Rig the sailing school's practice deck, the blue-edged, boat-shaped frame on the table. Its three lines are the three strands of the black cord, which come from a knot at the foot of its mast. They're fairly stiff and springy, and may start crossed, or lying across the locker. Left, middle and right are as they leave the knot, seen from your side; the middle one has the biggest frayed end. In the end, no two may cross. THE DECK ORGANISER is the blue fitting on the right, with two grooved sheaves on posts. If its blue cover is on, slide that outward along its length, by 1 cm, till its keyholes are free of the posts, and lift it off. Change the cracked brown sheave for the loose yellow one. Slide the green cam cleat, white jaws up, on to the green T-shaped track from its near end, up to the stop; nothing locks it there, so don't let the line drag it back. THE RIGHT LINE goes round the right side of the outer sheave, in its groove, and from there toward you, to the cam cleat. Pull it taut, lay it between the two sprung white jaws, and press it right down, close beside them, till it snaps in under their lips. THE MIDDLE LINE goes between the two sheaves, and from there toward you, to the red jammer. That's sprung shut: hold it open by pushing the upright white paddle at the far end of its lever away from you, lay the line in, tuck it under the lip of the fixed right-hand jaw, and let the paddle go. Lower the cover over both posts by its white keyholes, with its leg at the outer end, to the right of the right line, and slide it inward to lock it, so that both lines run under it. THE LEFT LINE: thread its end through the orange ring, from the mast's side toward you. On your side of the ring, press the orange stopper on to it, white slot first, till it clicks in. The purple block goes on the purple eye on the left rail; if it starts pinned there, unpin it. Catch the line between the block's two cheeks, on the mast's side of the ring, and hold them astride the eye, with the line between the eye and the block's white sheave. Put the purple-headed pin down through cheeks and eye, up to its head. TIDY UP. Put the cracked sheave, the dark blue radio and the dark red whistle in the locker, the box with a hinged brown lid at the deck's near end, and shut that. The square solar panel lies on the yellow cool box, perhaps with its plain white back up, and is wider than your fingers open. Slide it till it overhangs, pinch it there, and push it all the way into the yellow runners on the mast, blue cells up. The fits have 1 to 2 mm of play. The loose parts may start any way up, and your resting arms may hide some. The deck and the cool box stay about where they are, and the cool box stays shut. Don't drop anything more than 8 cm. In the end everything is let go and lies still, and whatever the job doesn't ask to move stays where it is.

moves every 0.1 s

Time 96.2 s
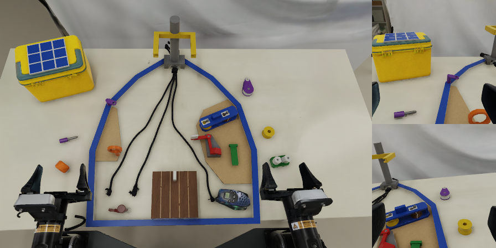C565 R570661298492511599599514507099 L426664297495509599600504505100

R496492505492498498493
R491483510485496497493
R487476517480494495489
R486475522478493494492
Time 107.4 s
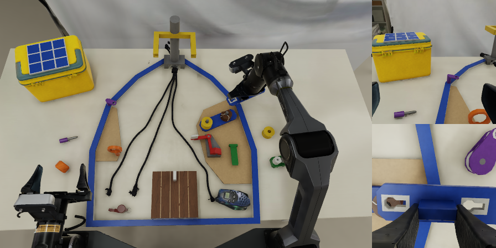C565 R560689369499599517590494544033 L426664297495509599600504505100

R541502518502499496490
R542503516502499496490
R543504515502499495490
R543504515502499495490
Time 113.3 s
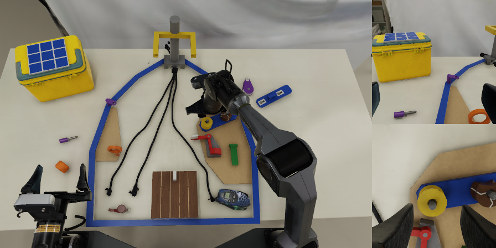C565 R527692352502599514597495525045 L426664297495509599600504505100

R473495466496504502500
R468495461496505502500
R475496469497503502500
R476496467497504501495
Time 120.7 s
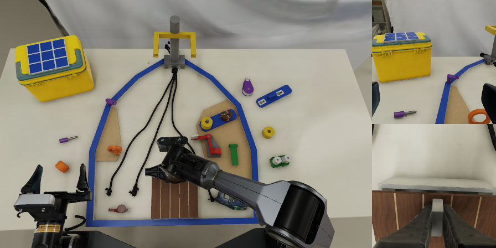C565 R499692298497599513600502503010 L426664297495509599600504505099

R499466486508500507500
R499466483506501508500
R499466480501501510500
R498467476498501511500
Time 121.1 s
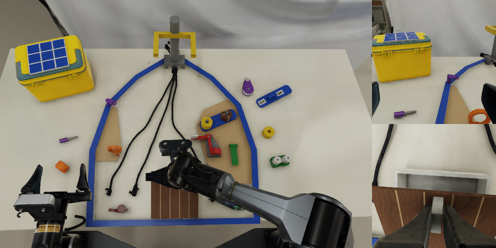C565 R499683294489598518599510505011 L426664297495509599600504505099

R499468473495501512500
R499469469494501512500
R498471465493500513505
R498474462492500513500
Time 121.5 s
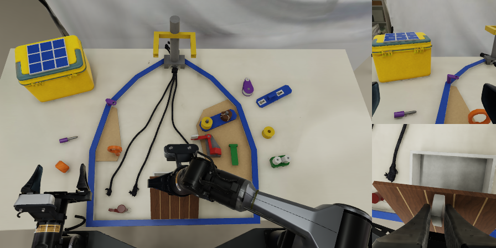C565 R499677288479597514598520506012 L426664297495509599600504505099

R498477459491500513500
R498480458490499512500
R499485458490499512500
R499488457489499512505
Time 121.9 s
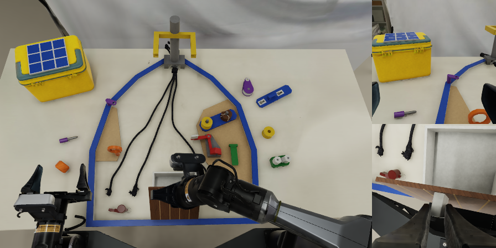C565 R499671277465594507594534505013 L426664297495509599600504505099

R499492457490499510500
R498495459490498507500
R498497467491498504500
R499500470492498502500
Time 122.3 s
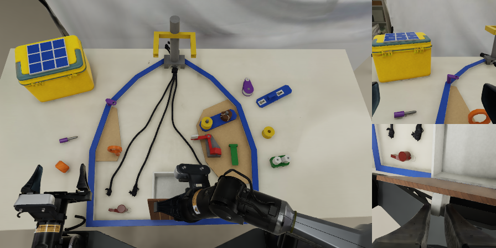C565 R499669270458591501591542504013 L426664297495509599600504505099

R499502471493498501500
R498502471493498500500
R498503474493498500500
R499504476493498500500
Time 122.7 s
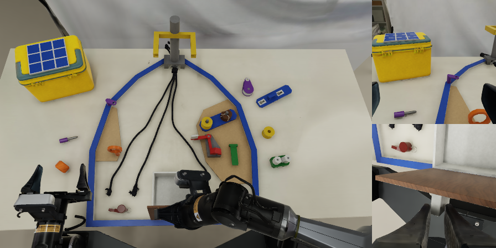C565 R499668266458591498590543504013 L426664297495509599600504505099

R498505476493498500500
R498505476494498499500
R498506477494498499500
R498506481495499499500
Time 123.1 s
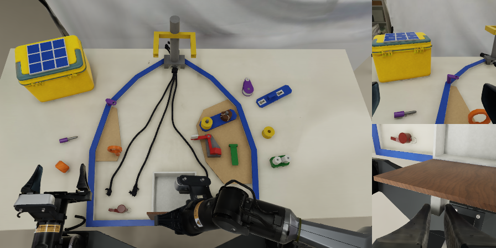C565 R499669262457590496590543504012 L426664297495509599600504505099

R498505485495499499500
R498505487496499499500
R498505488496499499500
R498505489496499499518
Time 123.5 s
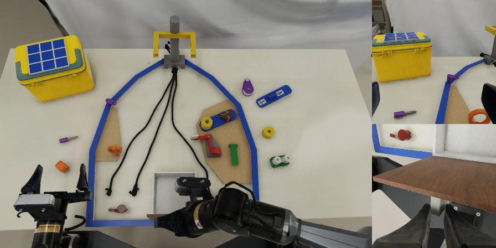C565 R499669261457590495590543504016 L426664297495509599600504505099

R498504489496499500518
R499505491497500499511
R502505495
R503504498
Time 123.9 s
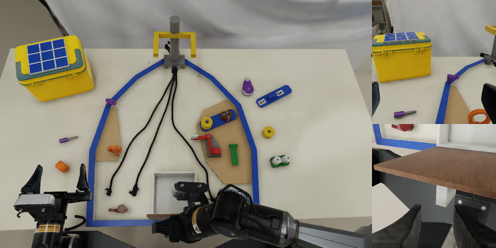C565 R498669258457590491590544503030 L426664297495509599600504505099

R503503500
R503502501
R503501501
R502501501
R502501501
R502501500
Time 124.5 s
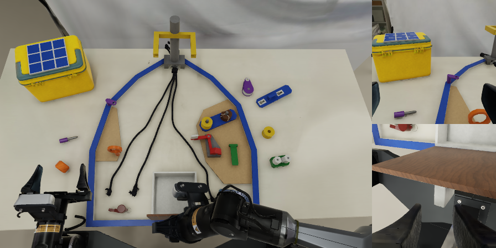C565 R498670258457590491590543502030 L426664297495509599600504505099

R502501500
hold
hold
hold
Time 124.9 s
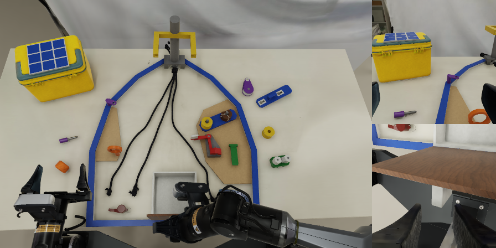C565 R499670258458590491590543502030 L426664297495509599600504505099

hold
R498476501501500502500
R496453501501500504500
R493451516504500503508
R494461530506501502508
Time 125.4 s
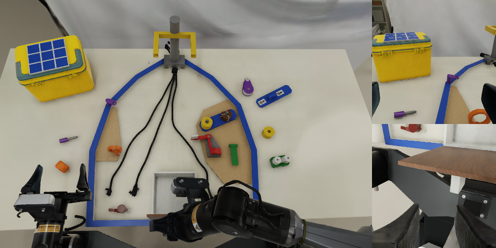C565 R497659260457590493590544503035 L426664297495509599600504505099

R494474539508501500500
R495488543508500498505
R497496545508499497500
R498500547508499496500
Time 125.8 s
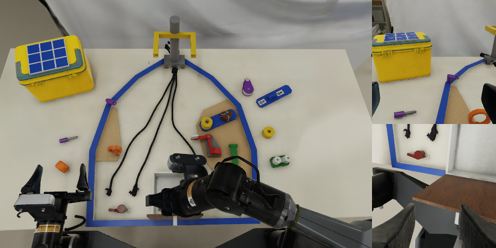C565 R496656273459591500591541505041 L426664297495509599600504505099

R498500534506499497500
R500501534506499497500
R501503537506499497500
R503504544506499497500
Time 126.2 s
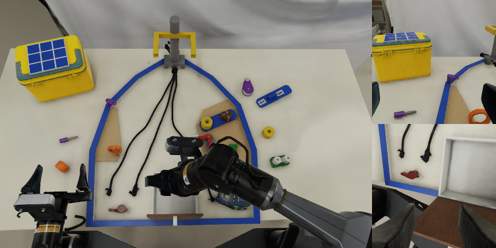C565 R495658283463593504593537507041 L426664297495509599600504505099

R502502534505499498500
R504503534505499497508
R506505537505499497508
R508507543505499496500
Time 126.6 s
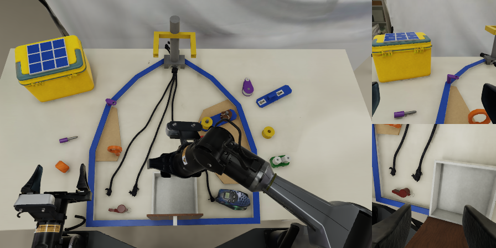C565 R497661296468594508594532509049 L426664297495509599600504505099

R506504533504499497500
R507505533504498497500
R510506535504498497505
R513508541505498496500
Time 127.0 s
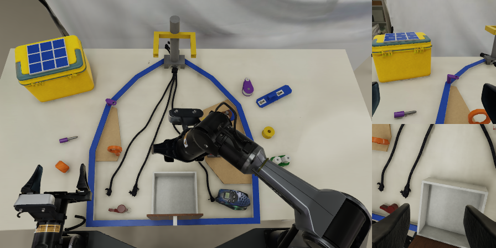C565 R500665306472595510596527511052 L426664297495509599600504505099

R510505532504499497500
R512505532504499497500
R514507534504499497500
R517509540504498496500
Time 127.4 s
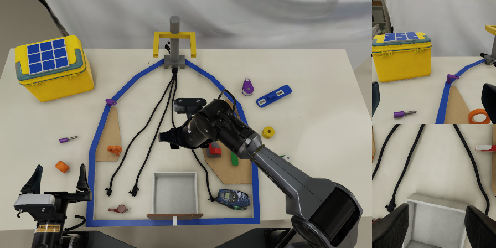C565 R505669316477597512597522512054 L426664297495509599600504505099

R513506531503498497500
R514506531503498498508
R517507532503498497508
R521510537503498496500
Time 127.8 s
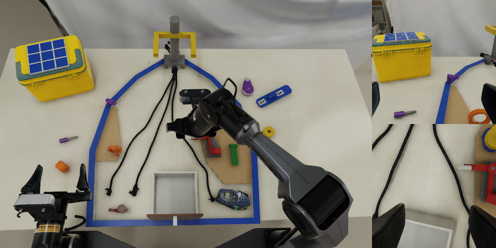C565 R510673326481597512598517514061 L426664297495509599600504505099

R516506530503499497500
R518507529503499498500
R521508530503498497500
R525510535503498497500
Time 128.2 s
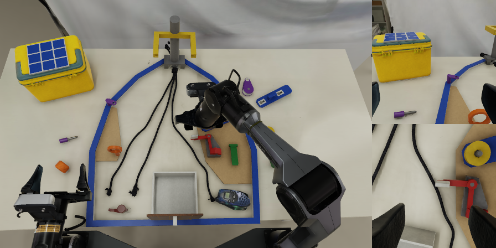C565 R515677333485598512598513515061 L426664297495509599600504505099

R519506529503498498500
R520507528503498498500
R523508529503498498500
R528511532503498497500
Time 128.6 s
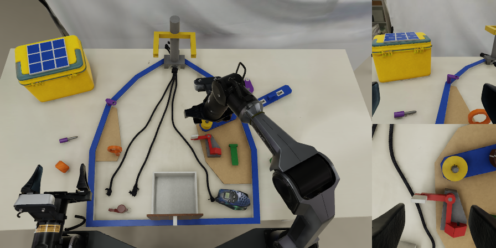C565 R524682341490599511598508516061 L426664297495509599600504505099

R521507527503499498500
R522507526503498498505
R525508527503498498500
R529511529503498497500
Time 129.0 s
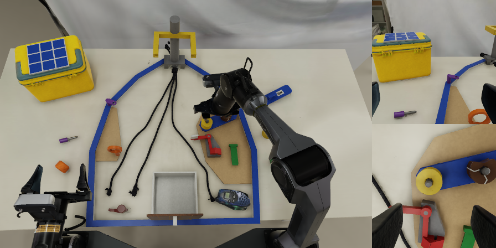C565 R532687348493599510598505518066 L426664297495509599600504505099

R524508525503499498500
R520507521503498498500
R516506518504498499500
R515506517504498499500
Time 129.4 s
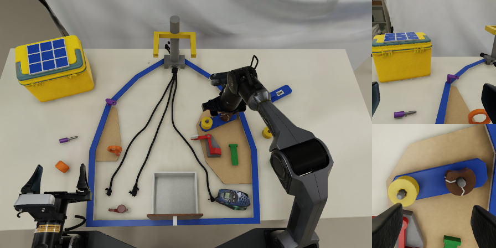C565 R538691352496600509598502519066 L426664297495509599600504505099

R514505516504499500500
R512504514
R509503512503499500500
R508502511
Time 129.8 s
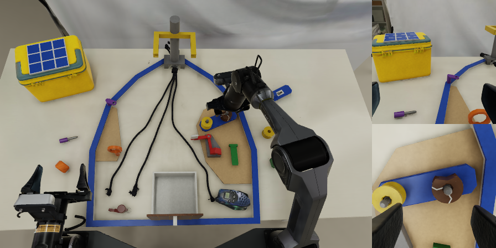C565 R542693354497600509598501519066 L426664297495509599600504505099

R507502511
R507501512503499500500
R508501512
R505499511503500500500
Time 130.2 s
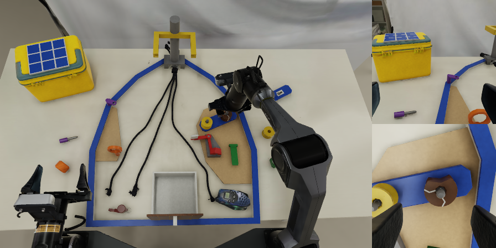C565 R544696355498600508598501520066 L426664297495509599600504505099

R503497510503500500500
R501495510504500501500
R501495508504500501500
R501495508504500501500
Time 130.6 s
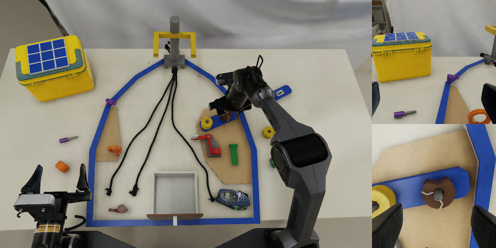C565 R545696356498600508598500520066 L426664297495509599600504505099

R501495508503500501500
R501495506
R500496505
R499498502
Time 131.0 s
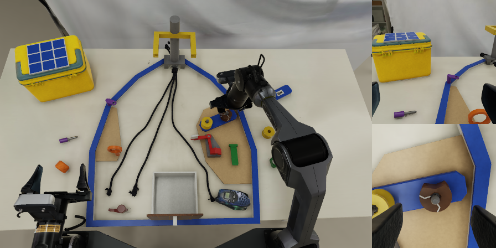C565 R545695357497599510598501520066 L426664297495509599600504505099

R499499502
hold
hold
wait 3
R499510500
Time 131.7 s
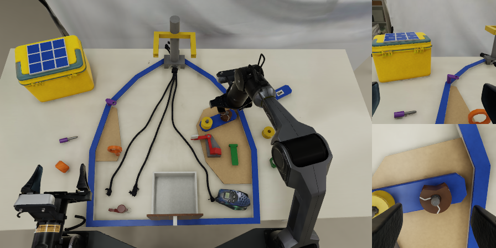C565 R545695358497599511598501520066 L426664297495509599600504505099

R500519500
R500524499
R500521497
R500519497
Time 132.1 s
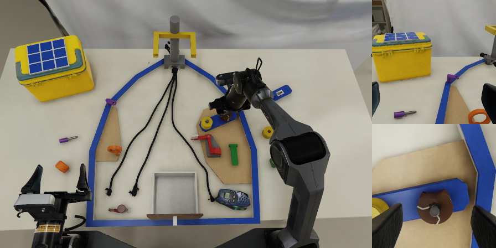C565 R545700359497599512598501520066 L426664297495509599600504505099

R500516497
R499516497
R499516496
R499515496
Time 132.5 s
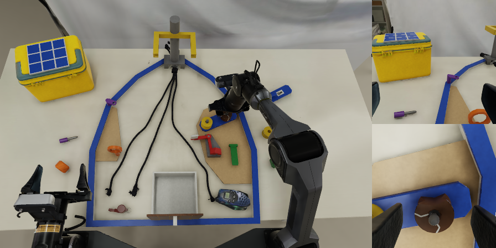C565 R545703359497599512598501520066 L426664297495509599600504505099

R499515495
R499515495
R499513495
R499510495
